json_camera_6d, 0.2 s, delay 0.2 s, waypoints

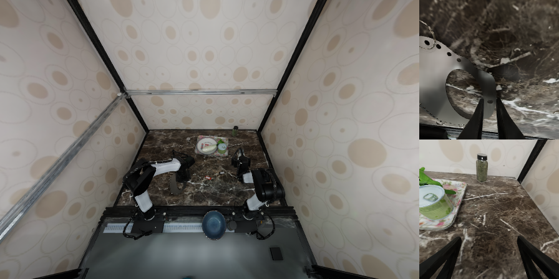R 244 147 960, 16 -38 91, 99 1 -17, 95. L -185 311 897, -2 70 72, 98 -14 16, 19. Camera 903, 0 -64 -77
{"right": {"position": [0.244, 0.147, 0.960], "rotation": [-0.057, -0.925, -0.375, 0.985, 0.009, -0.171], "gripper": 0.095}, "left": {"position": [-0.185, 0.311, 0.897], "rotation": [-0.216, -0.703, 0.678, 0.976, -0.144, 0.162], "gripper": 0.019}}

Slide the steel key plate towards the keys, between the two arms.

{"right": {"position": [0.244, 0.147, 0.959], "rotation": [-0.057, -0.925, -0.375, 0.985, 0.009, -0.171], "gripper": 0.095}, "left": {"position": [-0.138, 0.310, 0.873], "rotation": [-0.031, -0.757, 0.653, 0.995, -0.082, -0.048], "gripper": 0.000}}
